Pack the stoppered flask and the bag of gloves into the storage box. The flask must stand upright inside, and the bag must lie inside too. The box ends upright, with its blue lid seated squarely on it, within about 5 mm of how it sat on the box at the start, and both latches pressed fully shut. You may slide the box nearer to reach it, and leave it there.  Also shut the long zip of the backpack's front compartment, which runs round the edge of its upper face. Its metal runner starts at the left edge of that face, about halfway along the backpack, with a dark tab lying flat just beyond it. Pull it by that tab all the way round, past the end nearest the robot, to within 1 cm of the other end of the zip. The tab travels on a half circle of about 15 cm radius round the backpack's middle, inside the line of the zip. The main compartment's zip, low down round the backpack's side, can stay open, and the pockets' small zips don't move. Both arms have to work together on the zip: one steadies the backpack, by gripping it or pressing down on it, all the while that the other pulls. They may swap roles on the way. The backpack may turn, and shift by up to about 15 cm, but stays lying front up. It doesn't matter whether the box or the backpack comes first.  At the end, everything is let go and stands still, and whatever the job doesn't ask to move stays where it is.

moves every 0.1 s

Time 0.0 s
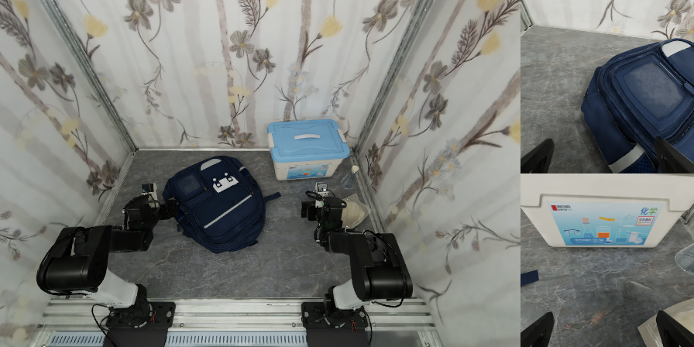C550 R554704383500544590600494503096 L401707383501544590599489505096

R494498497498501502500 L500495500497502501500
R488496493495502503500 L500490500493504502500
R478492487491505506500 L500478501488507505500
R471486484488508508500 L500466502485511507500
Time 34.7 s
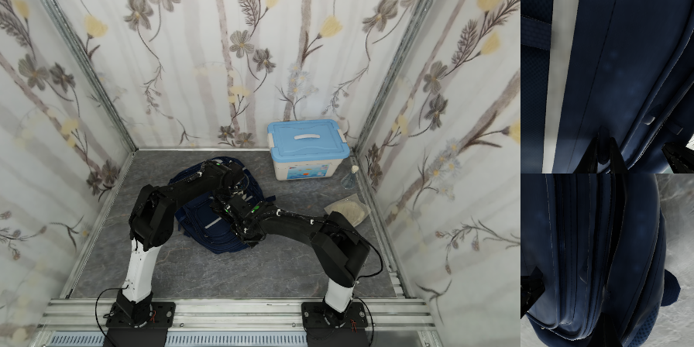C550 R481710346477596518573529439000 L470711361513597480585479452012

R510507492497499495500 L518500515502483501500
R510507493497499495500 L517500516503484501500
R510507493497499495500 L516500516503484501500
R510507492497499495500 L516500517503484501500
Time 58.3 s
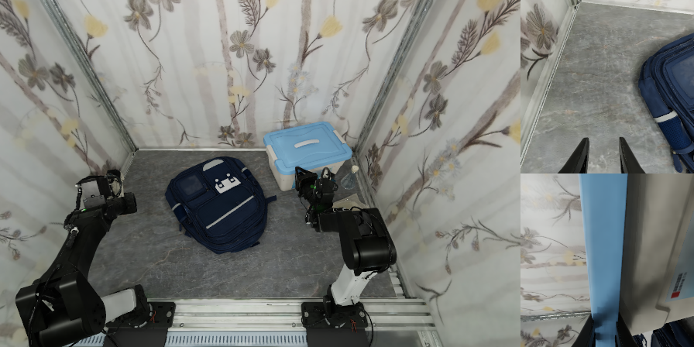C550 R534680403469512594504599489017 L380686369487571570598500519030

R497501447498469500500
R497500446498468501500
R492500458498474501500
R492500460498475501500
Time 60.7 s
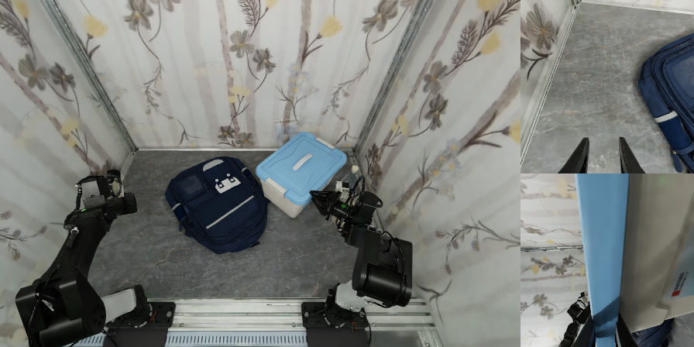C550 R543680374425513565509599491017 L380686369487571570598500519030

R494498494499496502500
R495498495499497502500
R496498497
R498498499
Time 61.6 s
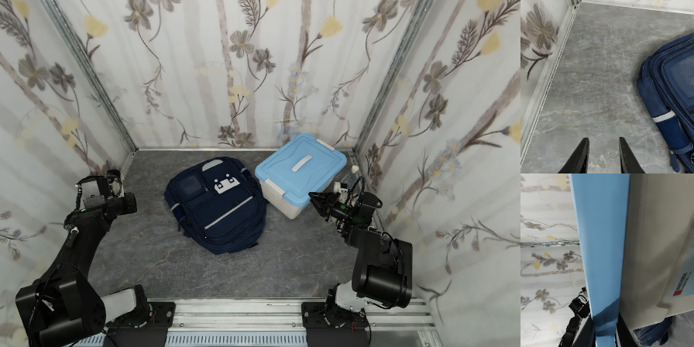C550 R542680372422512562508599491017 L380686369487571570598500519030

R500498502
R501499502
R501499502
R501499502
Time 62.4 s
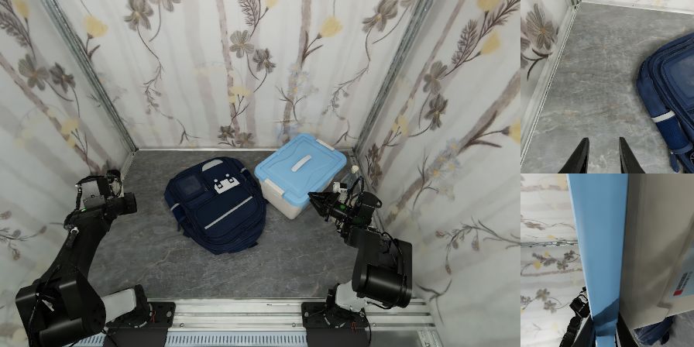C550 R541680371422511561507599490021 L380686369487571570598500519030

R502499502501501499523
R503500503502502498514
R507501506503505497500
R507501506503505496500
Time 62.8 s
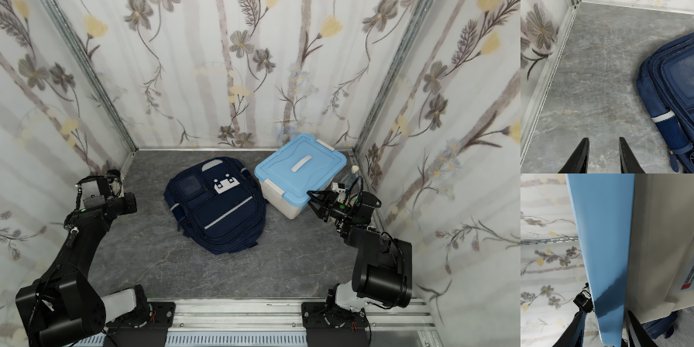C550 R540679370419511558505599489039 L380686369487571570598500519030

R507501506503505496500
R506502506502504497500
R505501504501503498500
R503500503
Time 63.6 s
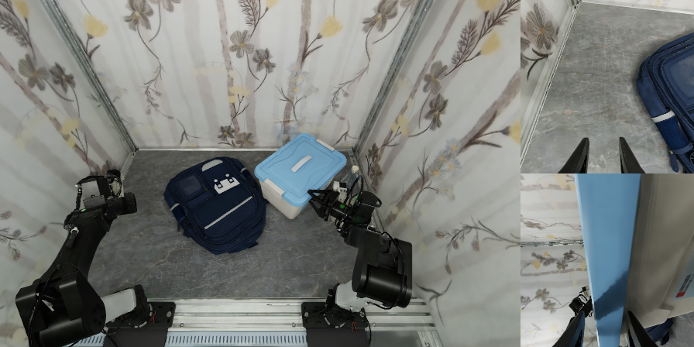C550 R541680372422512561508599491039 L380686369487571570598500519030

hold
R507500493
R513500486
R517495478503498496495
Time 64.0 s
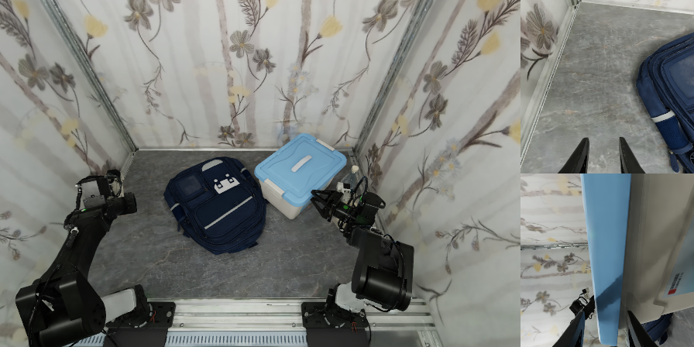C550 R544680371423512563508599490039 L380686369487571570598500519030

R516492472504494492495
R506488476506490486489
R497487481507488483491
R488493481505487482488
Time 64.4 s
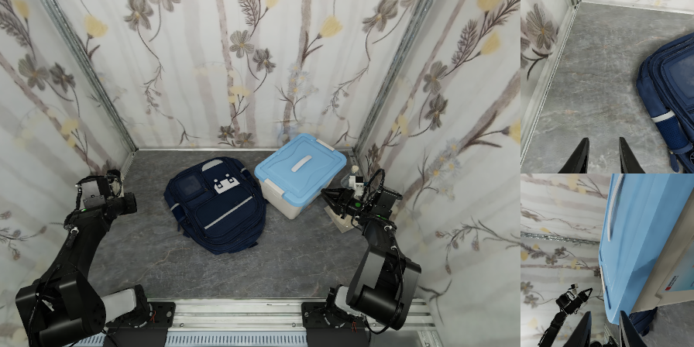C550 R551671368424519563527596504025 L380686369487571570598500519030

R486496480504488483492
R486496482504488481488
R486496485505489480491
R485497489505489479492
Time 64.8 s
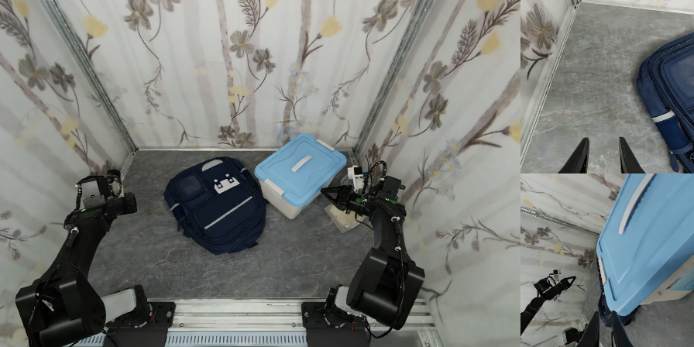C550 R549666366424530558546587516011 L380686369487571570598500519030

R486500491505490480500
R485501494505490479500
R485501497506491479500
R483502501507491478495
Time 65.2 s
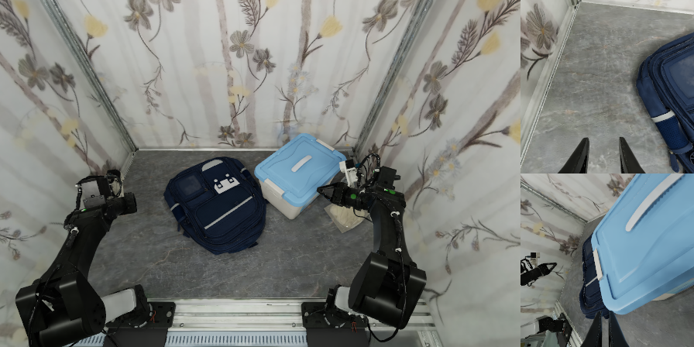C550 R546664365426540554561575527007 L380686369487571570598500519030

R482504503508492478495
R481506507508492478500
R481507510509493477500
R482507514511493477500
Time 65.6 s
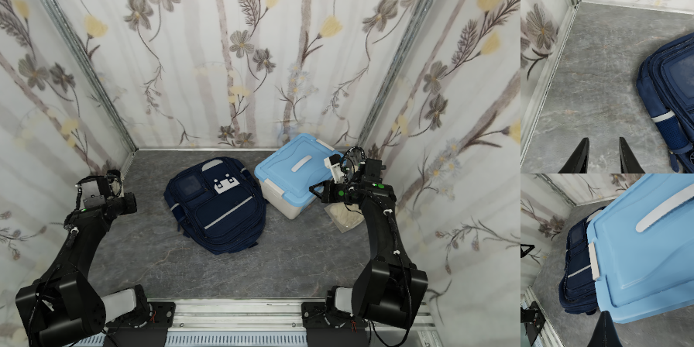C550 R538665367432554551573554541000 L380686369487571570598500519030

R482507516512493477500
R483507517512494477500
R483507519512494476500
R483508520512494476500
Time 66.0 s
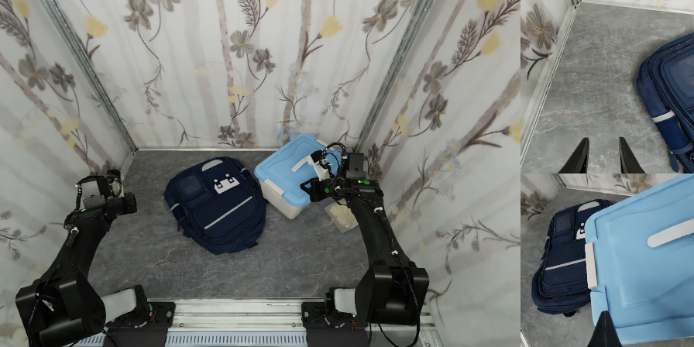C550 R532666371441562552579530554000 L380686369487571570598500519030

R484510521511494476500
R485511520510495478500
R487510519509496480500
R490509517508497483500
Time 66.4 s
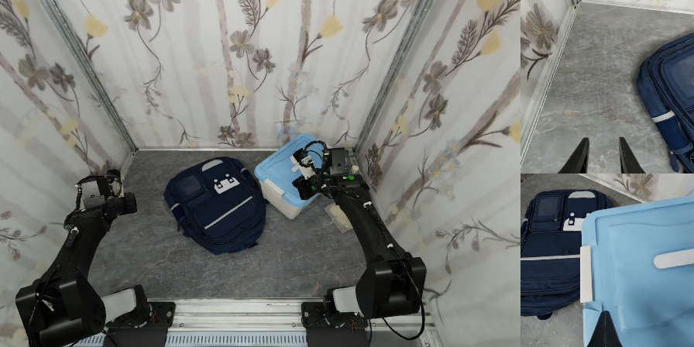C550 R526669375452568554579507561000 L380686369487571570598500519030

R494507513506498488500
R495506511505498491500
R493505510504498492500
R490505510504497492500
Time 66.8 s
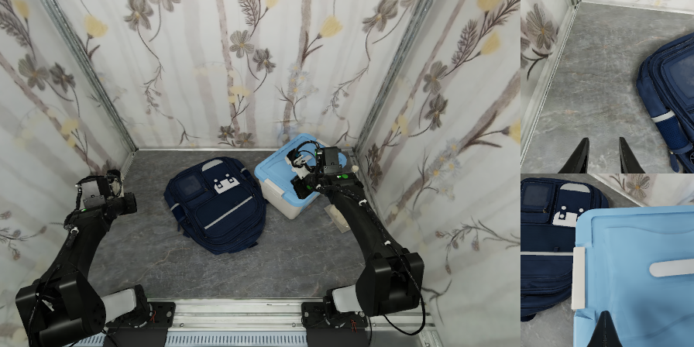C550 R525670377458570557577495563000 L380686369487571570598500519030

R489505511504497492500
R490505510504498492500
R491505510504498493500
R492504508502499496500
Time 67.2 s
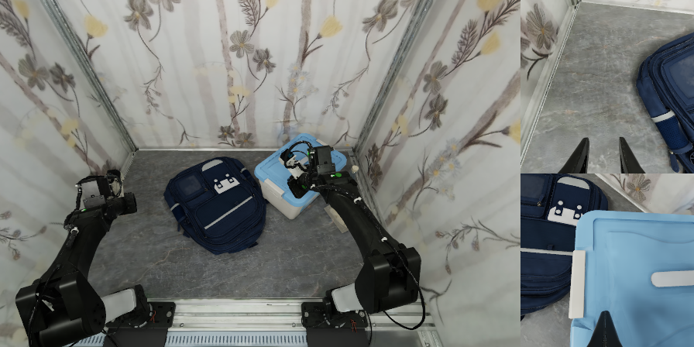C550 R523670378462571559575487565000 L380686369487571570598500519030

R495504507
R495503505
R495503504
R494503504
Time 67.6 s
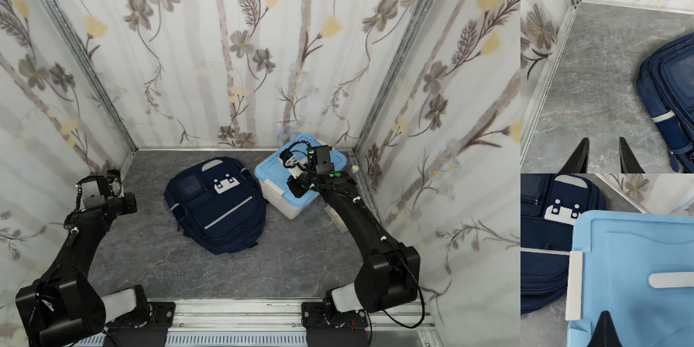C550 R523670379463572559575485565000 L380686369487571570598500519030

R494503504
R495503503
R497502502
hold
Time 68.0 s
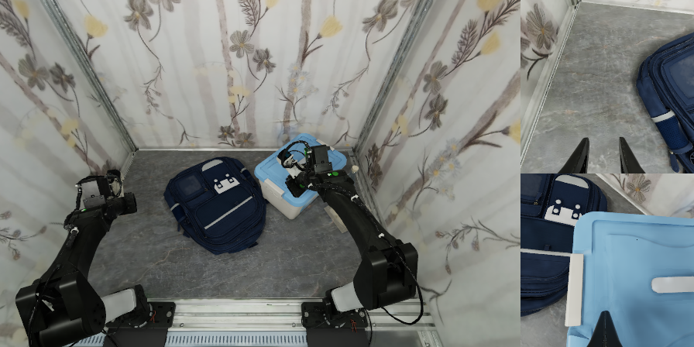C550 R522671380463572559574485566000 L380686369487571570598500519030

hold
hold
hold
hold
R491512505
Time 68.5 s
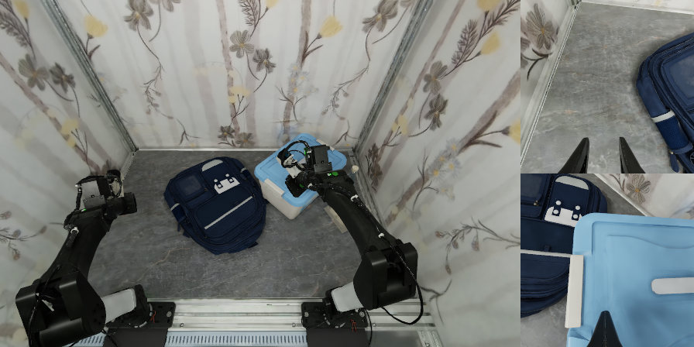C550 R522671380462571559574485565000 L380686369487571570598500519030

R482522510
R483523509
R492527505
R501524503
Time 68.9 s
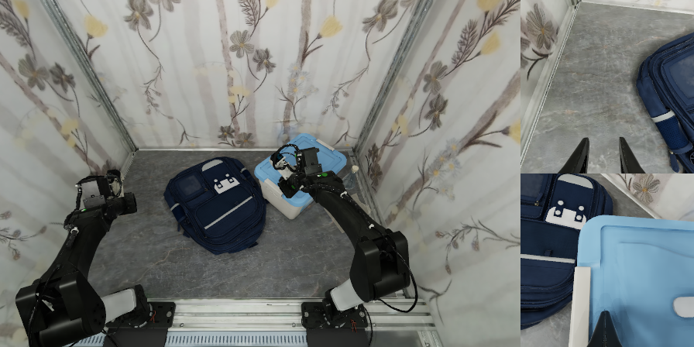C550 R516677383461572558573486566000 L380686369487571570598500519030

R503517501
R502511501
R503510499
R503510498
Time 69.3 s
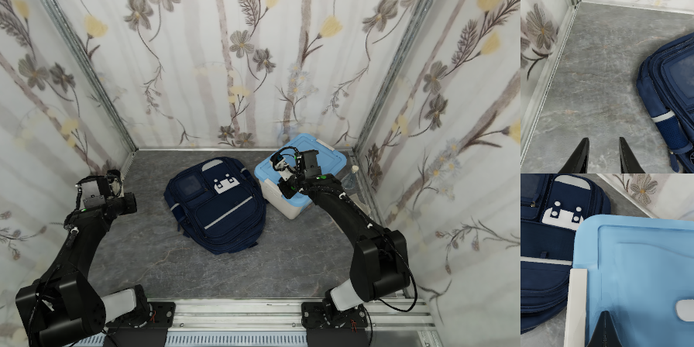C550 R516678384461570560574485566000 L380686369487571570598500519030

R503510497498500499540
R503510497498500499540
R503511495497500498540
R503512494496500498540
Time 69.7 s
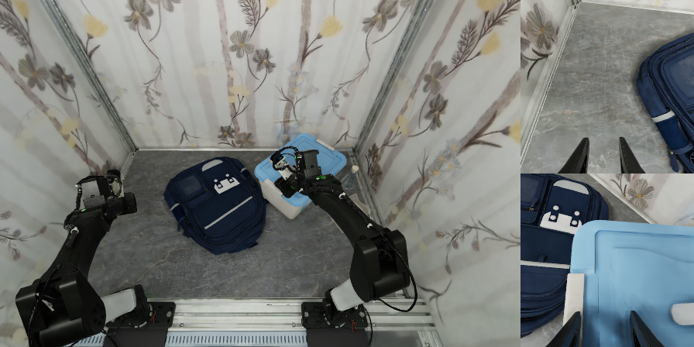C550 R516677385461568562574483565056 L380686369487571570598500519030

R504513492495500498540
R503514490494500498526
R501508493496499499510
R500502498
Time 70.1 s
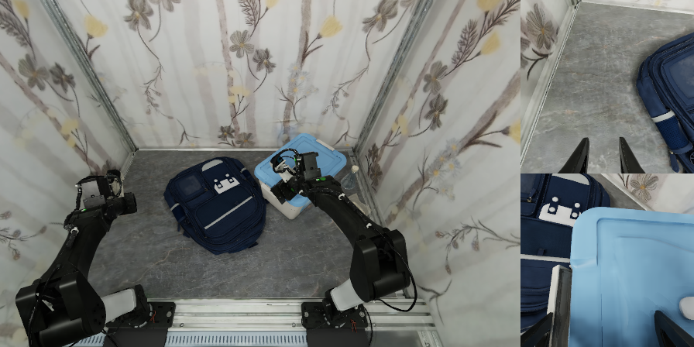C550 R517680383462571560574484565090 L380686369487571570598500519030

R500501498
R500501498
hold
R500486499
R500472499
R500458500
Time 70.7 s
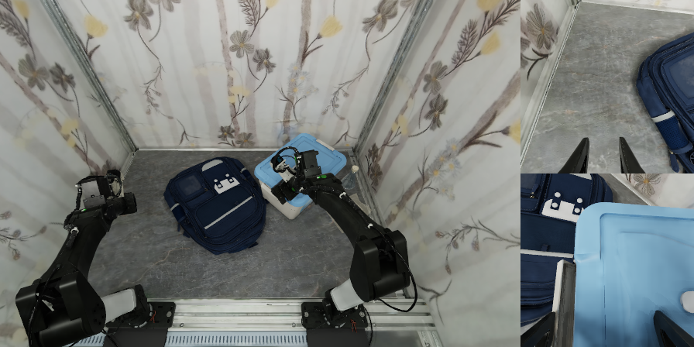C550 R517680382463573557574486566090 L380686369487571570598500519030

R498447504503500501500
R498457506505500502500
R498474506504500501500
R499488505503500501500
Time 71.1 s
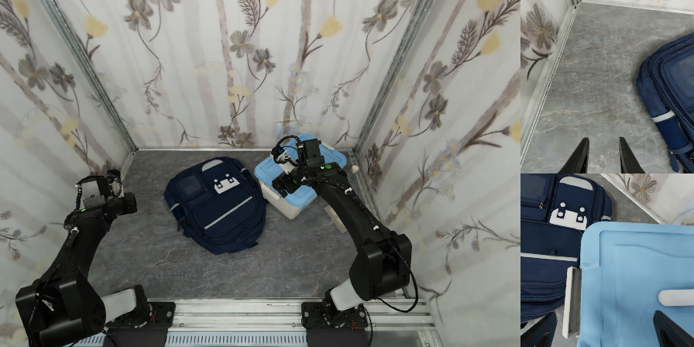C550 R517670381463575555574487567090 L380686369487571570598500519030

R499488507505500501500
R498483510507500502500
R497481511508501503500
R497481511508500502500
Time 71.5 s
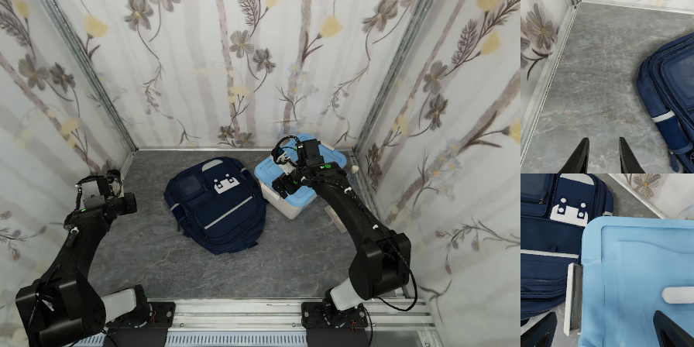C550 R518670381463575555574488567090 L380686369487571570598500519030

R497483510507500502500
R498488507506500502500
R499494503503501501500
hold
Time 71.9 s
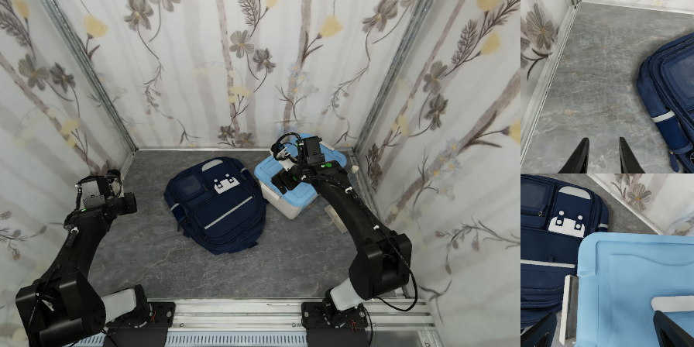C550 R517666384462572559574485566090 L380686369487571570598500519030

hold
R501501498
R501501498
R501501498
R501501498
R501501498
R501501498
R501502498
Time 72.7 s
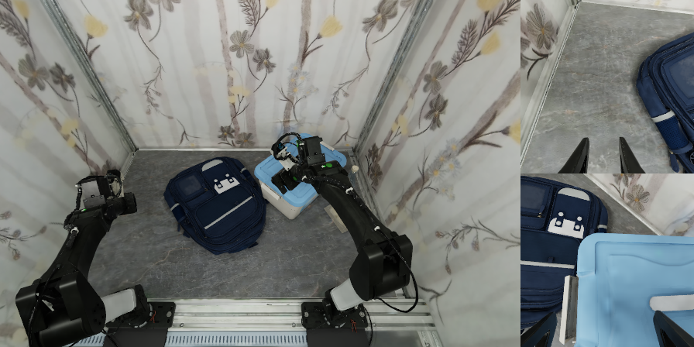C550 R517666383462571559574485565090 L380686369487571570598500519030

R500503499
R500503499
hold
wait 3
R510499506500503502494
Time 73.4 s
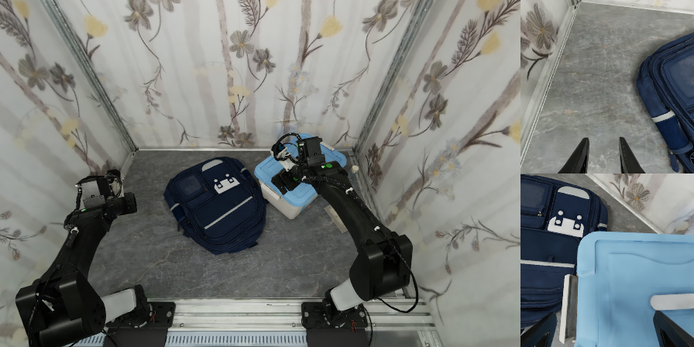C550 R517666383463571559574485565090 L380686369487571570598500519030

R521498512500506503494
R532496518500510505488
R539494523501512507488
R539493525501513509488
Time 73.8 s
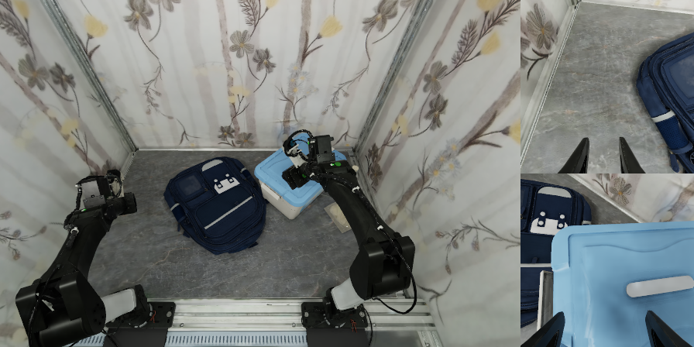C550 R527666387468571563582487556074 L380686369487571570598500519030

R525493520502508508488
R524494523502508508488
R526494527502509508488
R532494532501511509488
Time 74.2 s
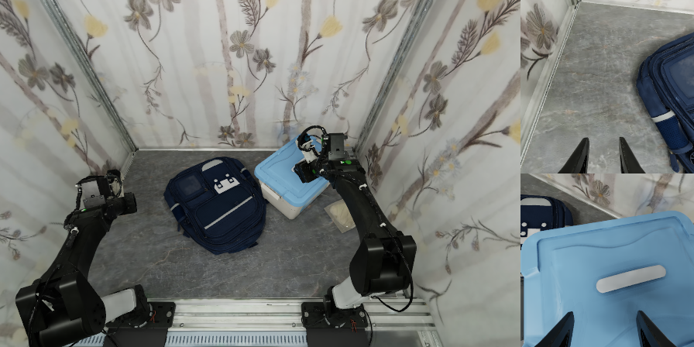C550 R535665391470569566587492548059 L380686369487571570598500519030

R527493528502509507488
R524492531502509508488
R522493534503510508488
R525494541503512509488
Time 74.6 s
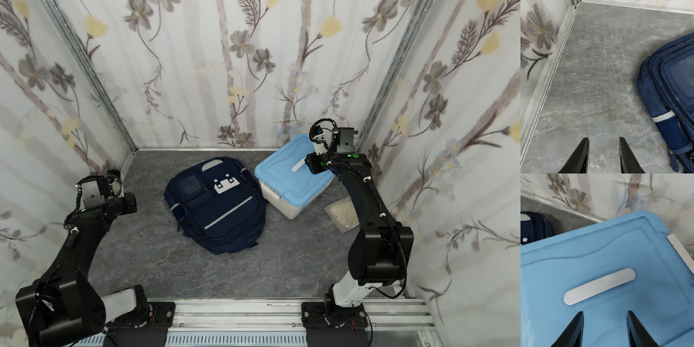C550 R545664400475566570593498536038 L380686369487571570598500519030

R522496534502510508488
R520497537502511508488
R519497540503511508488
R521498548503513508488
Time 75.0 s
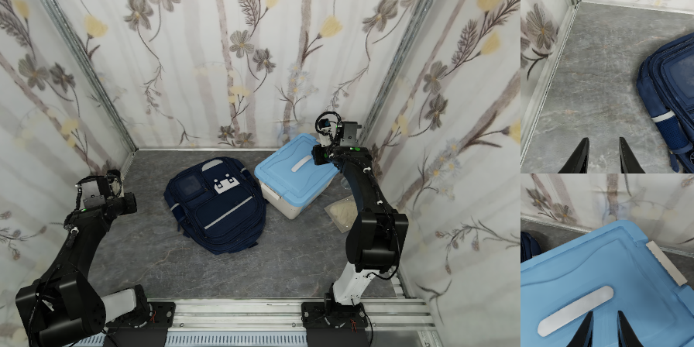C550 R550664410478564573597504525021 L380686369487571570598500519030

R520500539502511506488
R521502539502512506490
R522502540502513506492
R525501548503515507494
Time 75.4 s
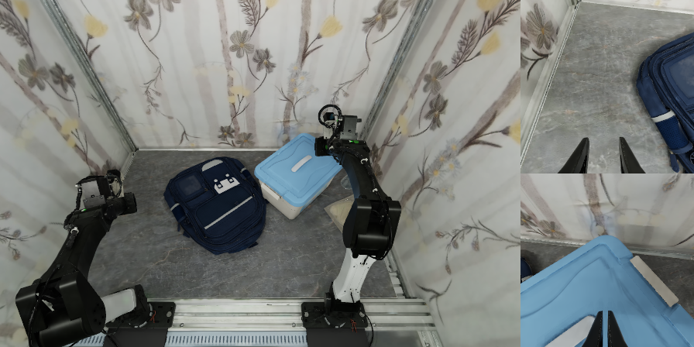C550 R554665420481563575598510516006 L380686369487571570598500519030

R522503540502513505495
R520517531502510504500
R517528525501507503500
R517536527502506502500
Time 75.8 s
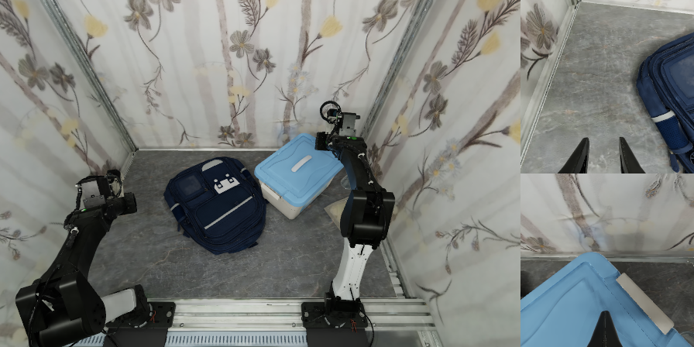C550 R558668430486561578599514507000 L380686369487571570598500519030

R515544522501505501500
R513547516500503500500
R510532511
R510514511502502500500
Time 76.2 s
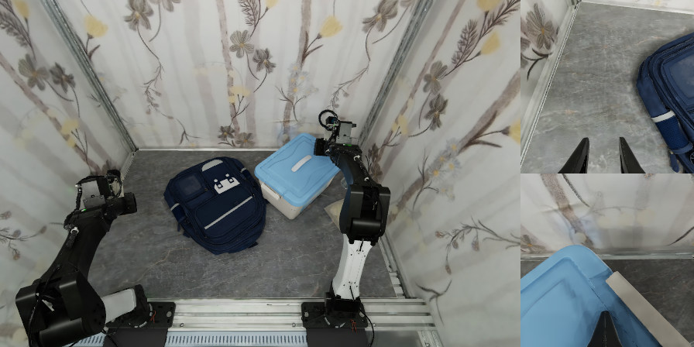C550 R559678433487561578599515505000 L380686369487571570598500519030

R509512508
R509513507
R509513506500502500540
R509513506500501500540
